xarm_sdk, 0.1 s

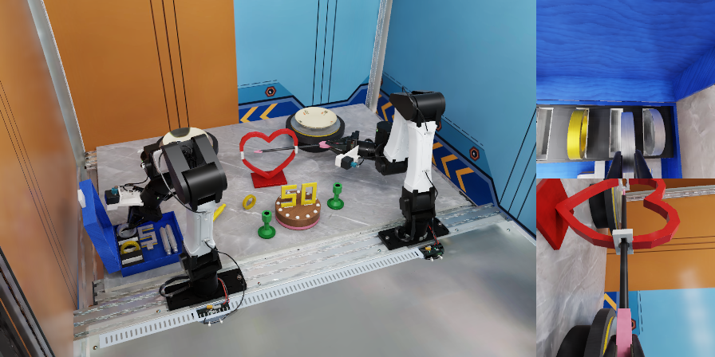R 349 -192 118, 61 79 -3, 7 -2 100, 10. L 225 453 76, 9 62 -78, 99 5 15, 10. Camera -760 404 920, 75 -26 -60, -33 -94 0
right.set_servo_cartesian([349.0, -192.4, 118.4, 91.6, -4.1, 142.3])
right.set_gripper_position(88)
left.set_servo_cartesian([225.2, 453.1, 76.2, 169.4, -37.2, 99.2])
left.set_gripper_position(87)

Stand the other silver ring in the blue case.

right.set_servo_cartesian([349.2, -192.5, 118.4, 91.6, -4.1, 142.2])
right.set_gripper_position(0)
left.set_servo_cartesian([221.5, 456.0, 76.2, 170.4, -38.7, 99.0])
left.set_gripper_position(0)
